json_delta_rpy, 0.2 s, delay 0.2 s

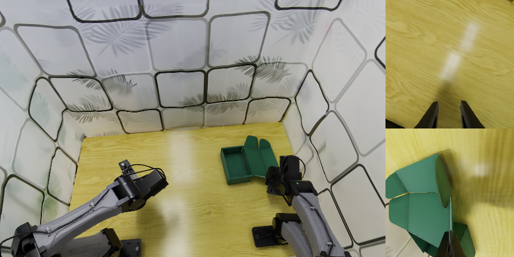R 208 -310 71, 52 4 -85, -83 26 -50, 2. L 179 204 151, 49 20 -85, 40 -92 2, 30. Camera -138 15 976, 56 -4 -83, -9 -100 -2

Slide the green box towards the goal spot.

{"right": {"position": {"x": 0.4, "y": 0.6, "z": 4.3}, "rotation": {"roll": -2.9, "pitch": -0.3, "yaw": 0.1}, "grip": 0.00}}
